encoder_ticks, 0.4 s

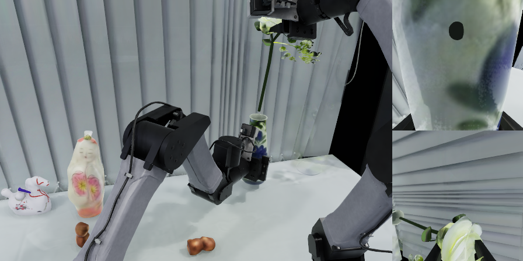R joints -9 66 103 -58 -23 -90, 298 -209 482, 91 25 -32, 35 -7 93, 33. L joints -51 133 72 56 -1 -1, 387 -244 103, 63 -77 -11, -77 -63 0, 81. Camera -334 133 560, 87 -24 -43, -27 -96 0
1942,2800,3223,1393,1788,1030,33,1468,3560,2866,2681,2037,2039,81

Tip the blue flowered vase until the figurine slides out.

1944,2784,3183,1425,1792,1026,0,1467,3563,2864,2684,2035,2042,39
